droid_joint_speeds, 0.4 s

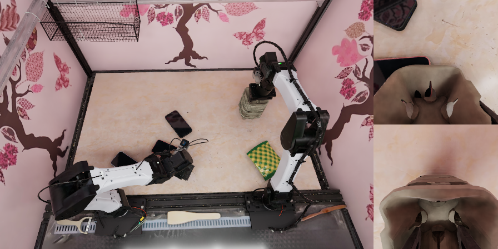R joints 1 113 105 -69 0 -1, 428 -297 153, 22 0 -98, 3 -100 1, 42. L joints -64 77 35 -20 -18 -29, 171 62 55, 48 -27 -84, -52 -85 -3, 92. Camera -126 47 917, 49 -2 -87, -4 -100 0

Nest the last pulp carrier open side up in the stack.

[0.02, 0.12, 0.67, -0.60, -0.08, 0.08, 0.56, 0.00, -0.36, 0.26, -0.62, 0.02, -0.04, 0.00]
